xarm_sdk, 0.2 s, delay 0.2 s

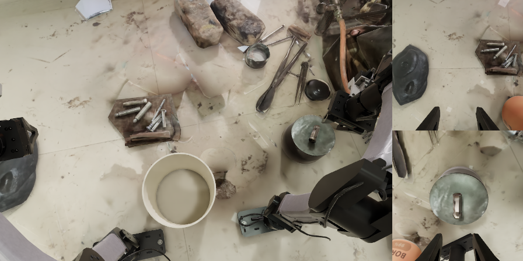R 203 -386 182, 6 4 -100, -61 -79 -7, 38. L 265 324 315, 48 0 -88, -1 -100 0, 45. Camera 41 11 787, 33 -7 -94, -20 -98 0
right.set_servo_cartesian([203.0, -385.7, 182.3, -176.0, -1.0, -38.1])
right.set_gripper_position(352)
left.set_servo_cartesian([265.0, 323.9, 315.0, -179.7, -28.9, -0.9])
left.set_gripper_position(418)

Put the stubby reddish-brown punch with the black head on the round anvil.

right.set_servo_cartesian([199.2, -384.8, 205.4, -176.0, -0.3, -37.6])
right.set_gripper_position(354)
left.set_servo_cartesian([264.9, 324.2, 314.9, -179.6, -28.9, -0.9])
left.set_gripper_position(426)
